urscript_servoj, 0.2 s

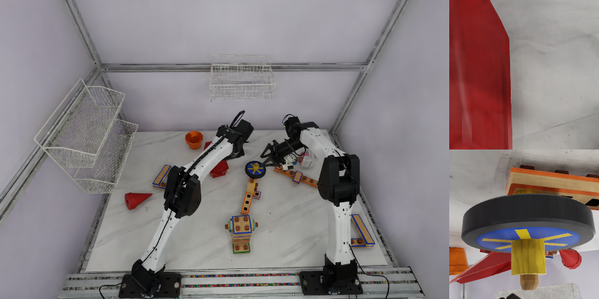R joints 8 132 115 -67 -46 107, 450 -120 121, -2 73 -69, -99 6 10, 48. L joints -36 139 135 -65 -21 -47, 485 31 123, 48 10 -87, 25 -97 3, 29. Camera -127 62 878, 65 -1 -76, -2 -100 0
servoj([0.1349, 2.2987, 2.0147, -1.1620, -0.8040, 1.8655]) # right
rq_move(125) # right
servoj([-0.6204, 2.4304, 2.3598, -1.1346, -0.3694, -0.8270]) # left
rq_move(177) # left

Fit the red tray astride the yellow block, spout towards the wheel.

servoj([0.1346, 2.2825, 2.0030, -1.1507, -0.8050, 1.8724]) # right
rq_move(124) # right
servoj([-0.6203, 2.4418, 2.3613, -1.1482, -0.3975, -0.8253]) # left
rq_move(178) # left
